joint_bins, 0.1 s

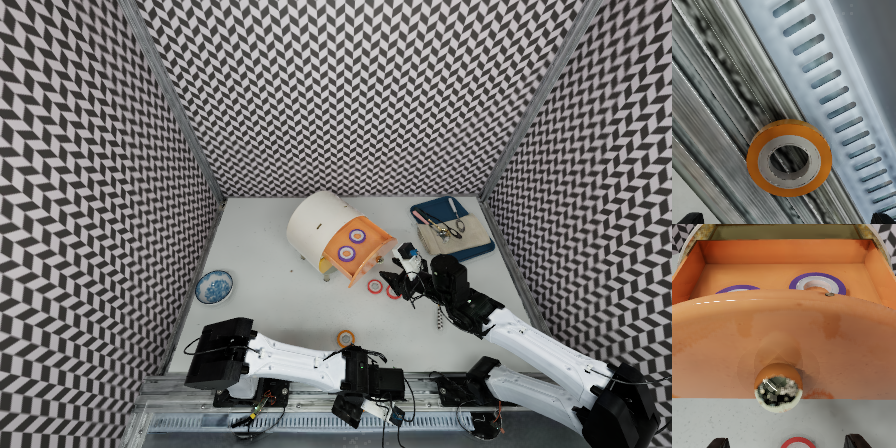R joints 36 58 35 0 -9 -4, 272 -79 203, 64 65 -40, 71 -70 0, 55. L joints -93 91 60 -54 2 26, -20 22 61, -5 -7 -100, -87 49 1, 74. Camera -115 65 882, 63 1 -78, 0 -100 -1

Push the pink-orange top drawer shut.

129 138 134 132 129 128 155 127 132 123 135 128 128 211
